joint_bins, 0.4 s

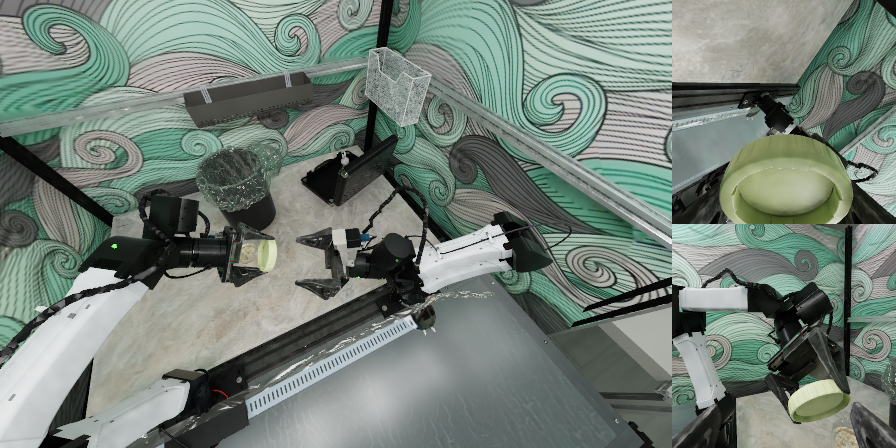R joints 68 45 12 52 -1 1, 104 -25 298, 32 89 33, 94 -34 -1, 95. L joints -33 71 67 -52 49 -79, 170 42 263, -10 -84 -54, 54 -50 68, 77. Camera -119 0 720, 53 -24 -81, -42 -91 0

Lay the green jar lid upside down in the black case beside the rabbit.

127 129 128 130 127 128 255 125 124 125 141 154 134 97
